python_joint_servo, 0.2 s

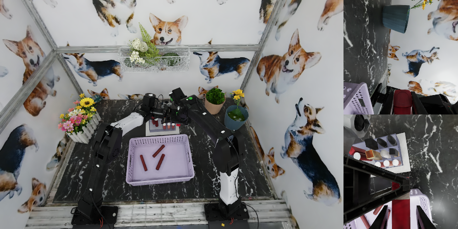R joints 27 111 108 -65 3 36, 406 -98 184, 34 12 -93, -9 -98 -17, 38. L joints -26 136 108 3 67 -76, 447 -96 175, -10 -98 -17, 17 -19 97, 22. Camera -129 -44 889, 64 -2 -77, -3 -100 0
right.servo_j([0.467, 1.945, 1.889, -1.134, 0.050, 0.623])
right.gripper.move(0.038)
left.servo_j([-0.458, 2.382, 1.878, 0.051, 1.172, -1.332])
left.gripper.move(0.022)

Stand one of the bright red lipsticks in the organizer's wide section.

right.servo_j([0.465, 1.937, 1.888, -1.127, 0.046, 0.623])
right.gripper.move(0.039)
left.servo_j([-0.457, 2.375, 1.873, 0.053, 1.172, -1.332])
left.gripper.move(0.012)
